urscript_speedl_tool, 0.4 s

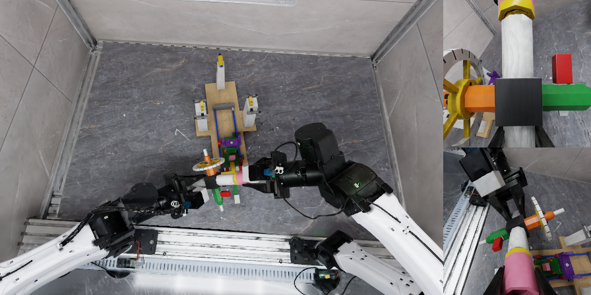R 72 587 137, -83 56 5, -4 -15 99, 31. L -42 664 144, 82 35 46, 27 48 -83, 26. Camera 829, 1 94 34, 100 -1 0

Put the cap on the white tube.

speedl(in_tool([-0.001, 0.000, 0.002, -0.01, 0.02, 0.69]), a=5) # right
rq_move(210) # right
speedl(in_tool([0.004, -0.002, 0.000, -0.01, 0.03, 0.01]), a=5) # left
rq_move(223) # left
